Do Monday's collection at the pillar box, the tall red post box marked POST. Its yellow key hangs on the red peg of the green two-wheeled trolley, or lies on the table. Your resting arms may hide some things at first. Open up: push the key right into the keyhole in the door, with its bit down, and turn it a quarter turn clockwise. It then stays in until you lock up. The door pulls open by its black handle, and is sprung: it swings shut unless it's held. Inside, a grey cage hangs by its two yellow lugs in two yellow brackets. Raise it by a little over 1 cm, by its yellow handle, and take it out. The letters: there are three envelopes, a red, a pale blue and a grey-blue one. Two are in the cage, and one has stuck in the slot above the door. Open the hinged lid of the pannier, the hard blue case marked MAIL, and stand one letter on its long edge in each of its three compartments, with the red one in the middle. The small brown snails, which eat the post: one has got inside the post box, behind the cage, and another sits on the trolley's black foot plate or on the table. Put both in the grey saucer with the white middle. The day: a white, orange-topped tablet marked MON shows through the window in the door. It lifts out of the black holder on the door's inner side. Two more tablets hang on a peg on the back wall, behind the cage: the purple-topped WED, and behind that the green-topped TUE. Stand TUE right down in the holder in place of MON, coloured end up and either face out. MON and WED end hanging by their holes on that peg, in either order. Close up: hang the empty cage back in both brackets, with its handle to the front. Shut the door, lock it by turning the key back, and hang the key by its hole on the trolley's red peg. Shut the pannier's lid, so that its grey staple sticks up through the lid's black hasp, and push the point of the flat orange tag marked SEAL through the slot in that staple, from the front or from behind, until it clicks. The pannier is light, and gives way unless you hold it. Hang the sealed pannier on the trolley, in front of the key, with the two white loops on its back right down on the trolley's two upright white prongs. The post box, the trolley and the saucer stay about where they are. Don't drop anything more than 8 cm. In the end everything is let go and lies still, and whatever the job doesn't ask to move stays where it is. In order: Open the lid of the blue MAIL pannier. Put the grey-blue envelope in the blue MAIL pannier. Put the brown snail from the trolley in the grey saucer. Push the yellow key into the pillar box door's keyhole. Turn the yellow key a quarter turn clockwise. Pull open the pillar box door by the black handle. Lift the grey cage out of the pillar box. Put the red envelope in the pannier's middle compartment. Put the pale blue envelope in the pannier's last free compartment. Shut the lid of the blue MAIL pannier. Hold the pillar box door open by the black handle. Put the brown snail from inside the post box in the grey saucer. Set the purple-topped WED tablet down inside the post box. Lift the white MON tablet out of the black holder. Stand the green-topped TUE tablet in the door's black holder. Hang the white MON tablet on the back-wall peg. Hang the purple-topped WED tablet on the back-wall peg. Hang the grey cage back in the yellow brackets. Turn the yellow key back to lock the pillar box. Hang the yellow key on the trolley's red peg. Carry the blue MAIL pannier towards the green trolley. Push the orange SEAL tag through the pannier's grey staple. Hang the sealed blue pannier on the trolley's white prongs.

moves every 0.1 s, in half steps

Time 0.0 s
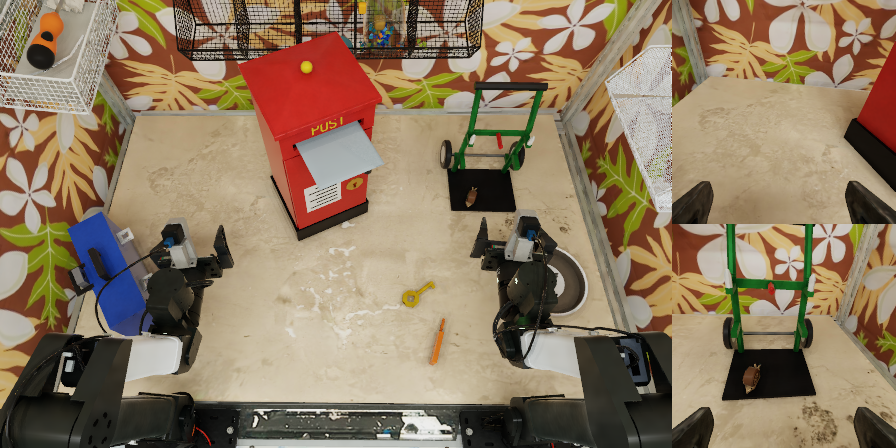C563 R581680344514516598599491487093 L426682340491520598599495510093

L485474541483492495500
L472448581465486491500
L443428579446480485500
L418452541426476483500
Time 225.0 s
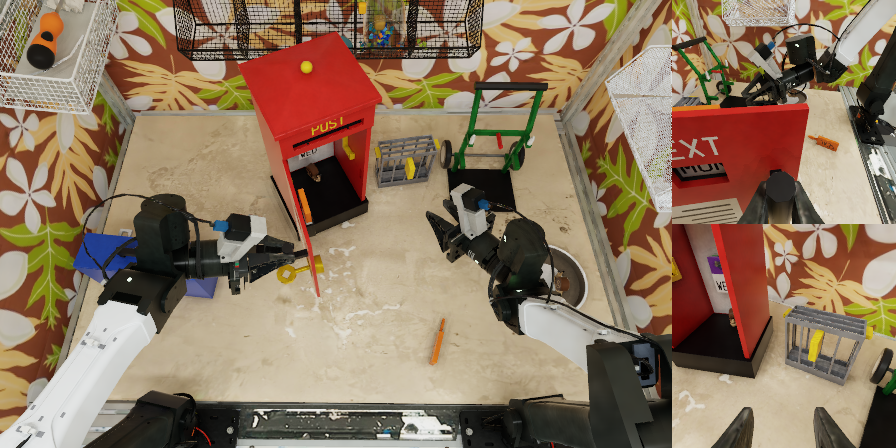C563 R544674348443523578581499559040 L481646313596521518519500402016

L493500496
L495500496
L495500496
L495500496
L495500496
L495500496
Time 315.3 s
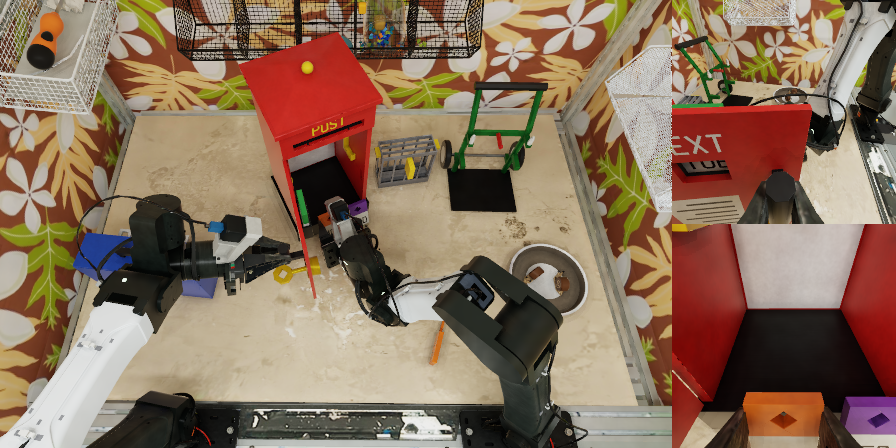C563 R492688351458528586590500544046 L479646313596521519519500402016

R514386490522500509500
R508428515529500509500
R504460533531502508500
R495462549533500508500
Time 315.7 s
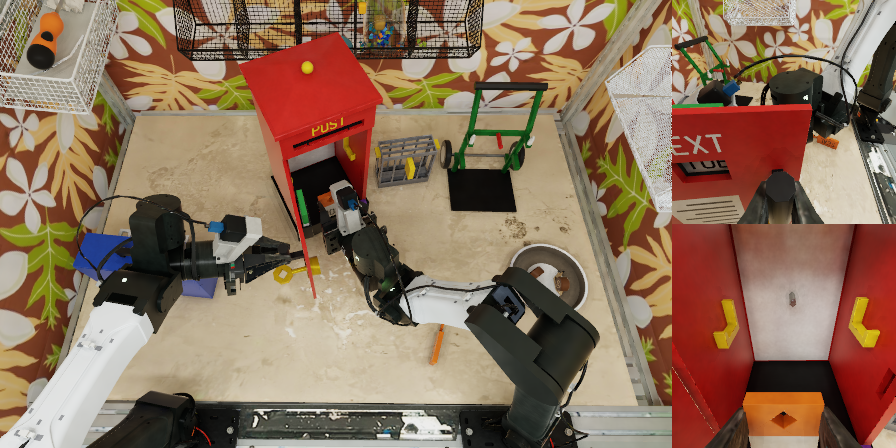C563 R493672353456512589590500544046 L479646313596521519519500402016

R487462561534500511500
R475464565528498511500
R469468559520498509500
R470482549513496504500
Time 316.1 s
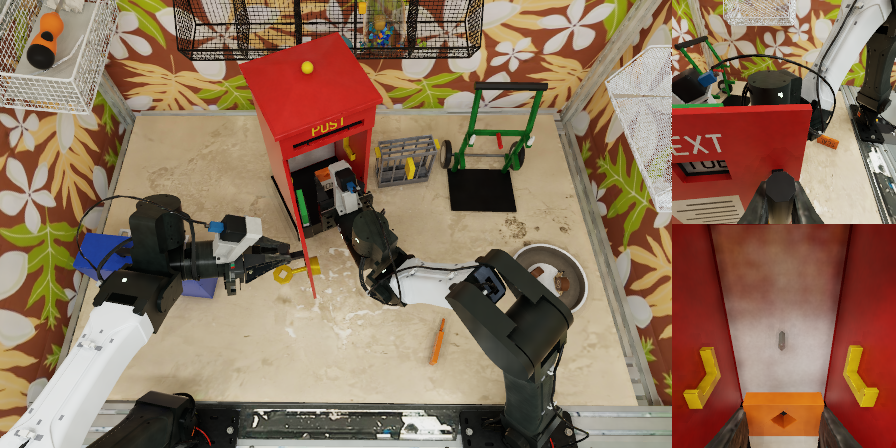C563 R490665363457499590590500543046 L479646313596521519519500402016

R478500531508496501500
R481516526
R481526526
R481524527
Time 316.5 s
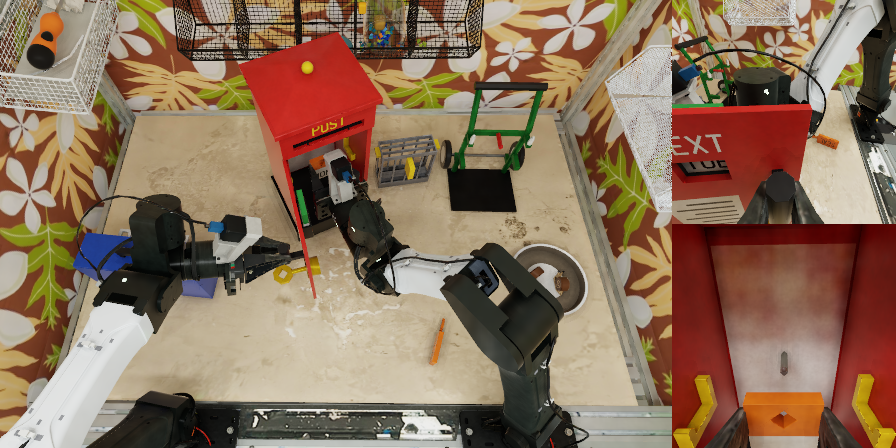C563 R488663367456495590590500544046 L479646313596521519519500402016

R483524526
R484530522497500495500
R484534522495500494500
R484536522495500494500
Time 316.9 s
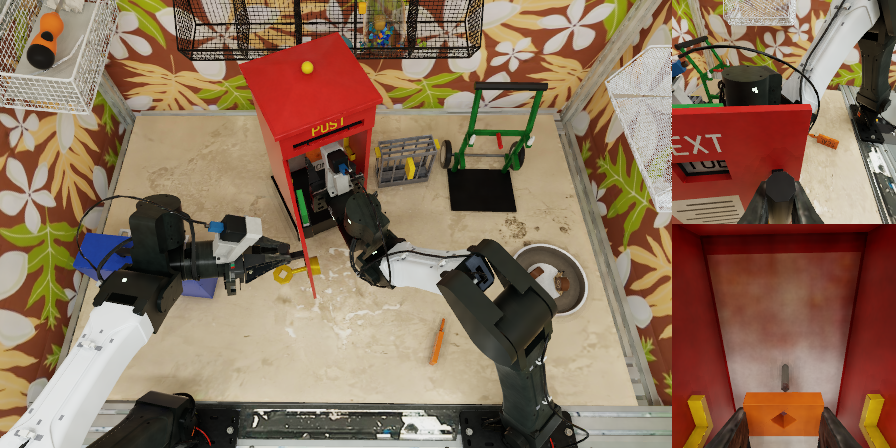C563 R486661370456494590590500544046 L479646313596521519519500402016

R486538523495500494500
R490538518495500494500
R492538512495498494500
R493538508495498494500
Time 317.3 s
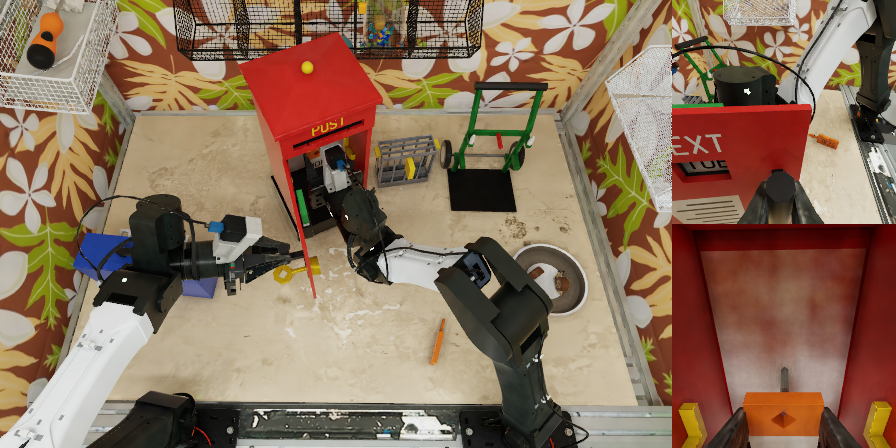C563 R486661372456494590590500544046 L479646313596521519519500402016

R494536506495498494500
R494536506495498494500
R494534506495500494500
R494534506495500494500
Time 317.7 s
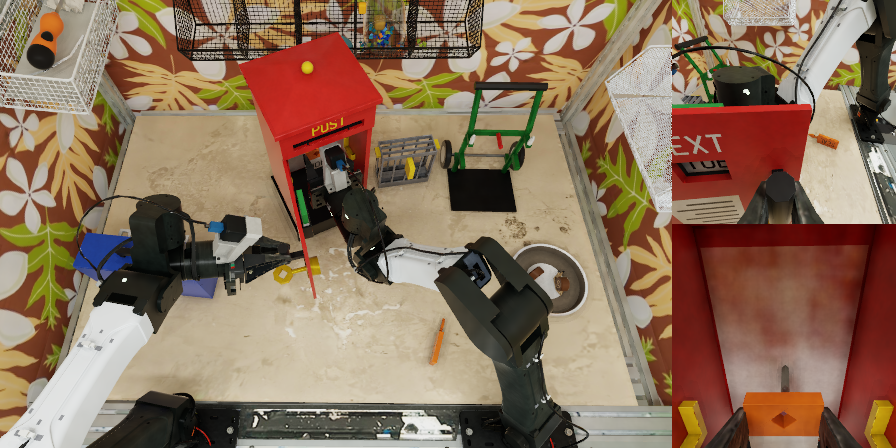C563 R486662372456495590590500544046 L479646313596521519519500402016

R494532506
R494532506
R494530506
R496528507
R494528506
R494528506
R494528506
R494528506
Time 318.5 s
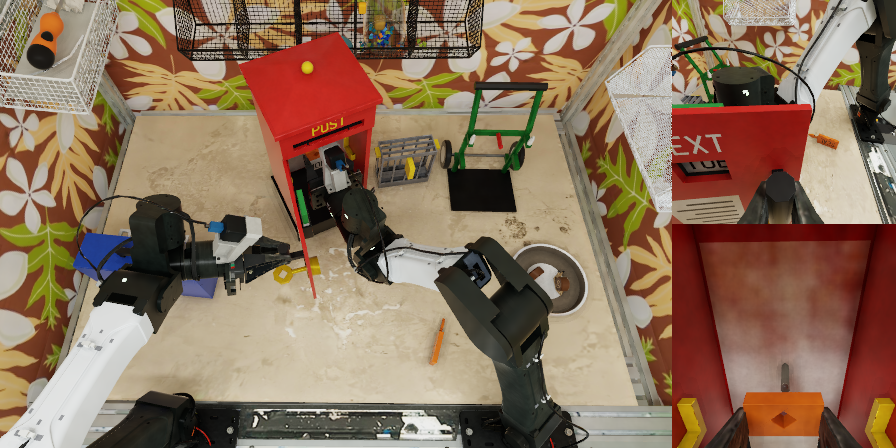C563 R486662372456496590590499544046 L479646313596521519519500402016

R494528506
R496526505
R499520504
R499506502
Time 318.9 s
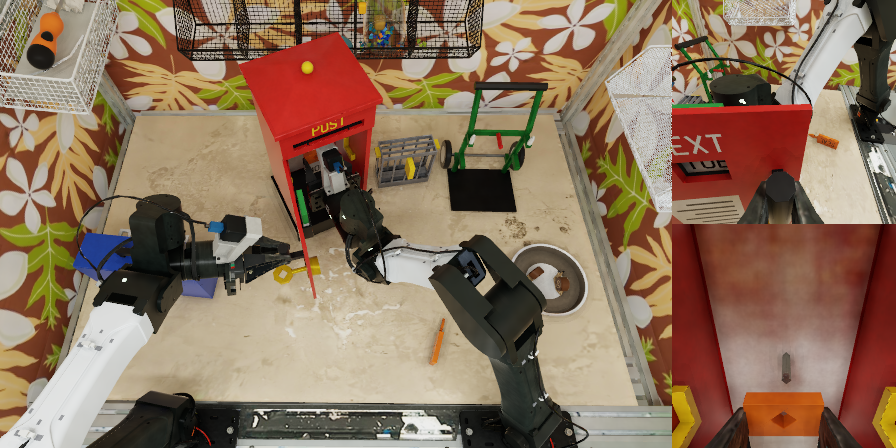C563 R485666373456498590590499544046 L479646313596521519519500402016

hold
hold
R498498508
R496498513
R495500517
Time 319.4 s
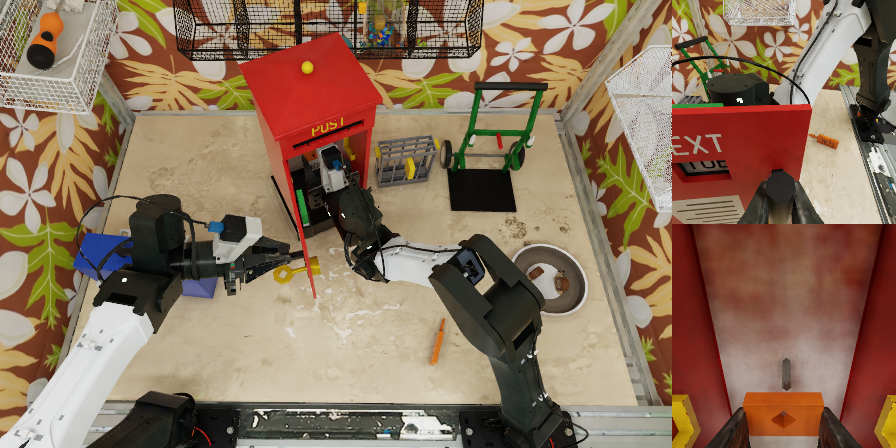C563 R485665374456496590590499544046 L479646313596521519519500402016

R495506517500500500500
R496510511
R494508511
R494506513
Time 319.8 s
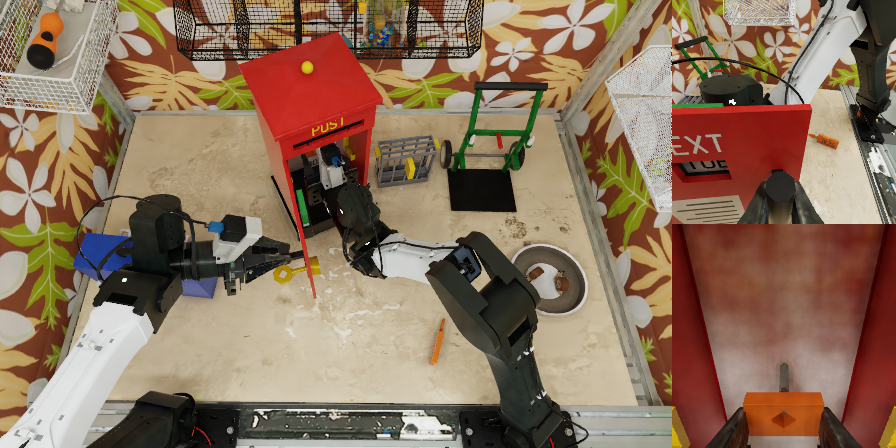C563 R484665376457496590590499543046 L479646313596521519519500402016

R494504511
R498506508
R499510504
R499510502
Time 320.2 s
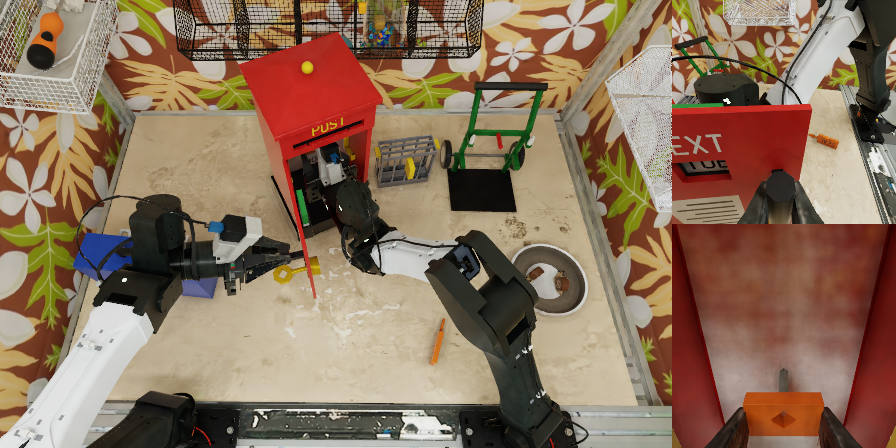C563 R484664377457496590590499543046 L479646313596521519519500402016

R497508501
R499508502
R499508502
R499508502
R499508502
R497506501
R500506500
R498502499
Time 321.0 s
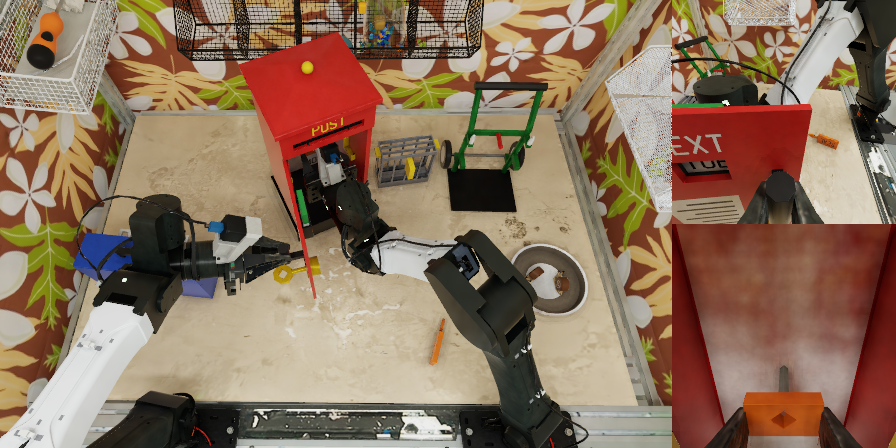C563 R483665377456496590590499544046 L479646313596521519519500402016

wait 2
R499502504
R496502507
R494502513
R493502515
R494502513
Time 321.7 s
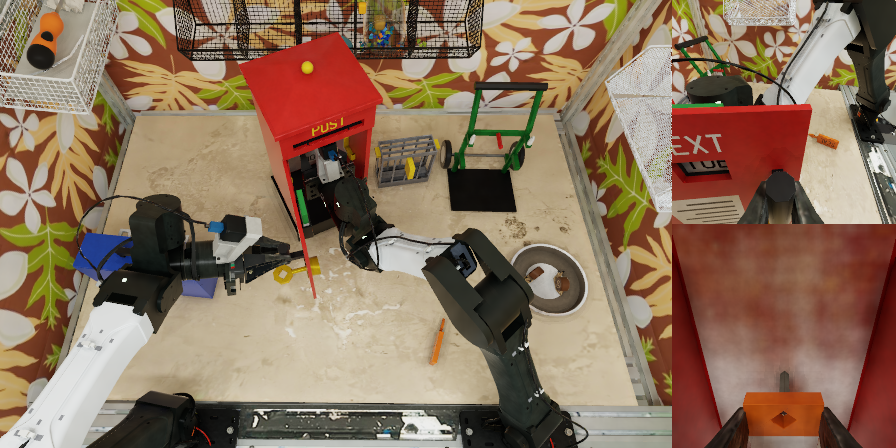C563 R483665379456496590590499544046 L479646313596521519519500402016

R494504513
R493500515
R494502513
R494502513
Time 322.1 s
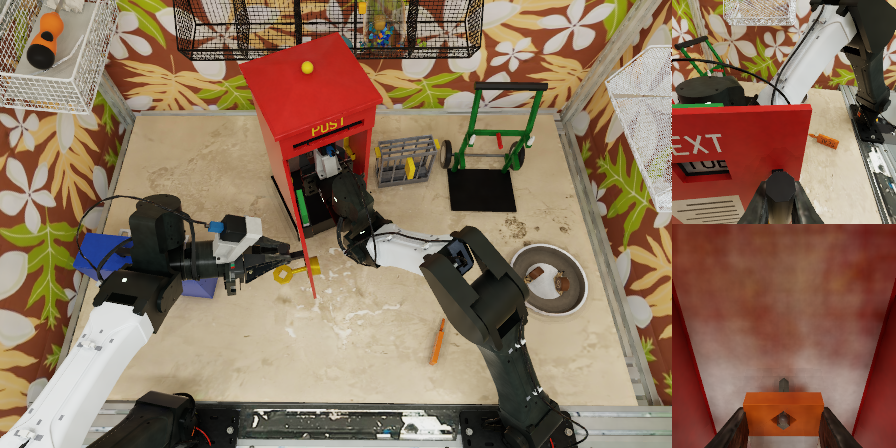C563 R482665381456496590590499544046 L479646313596521519519500402016

R493502515
R492502512
R494502513
R494502513
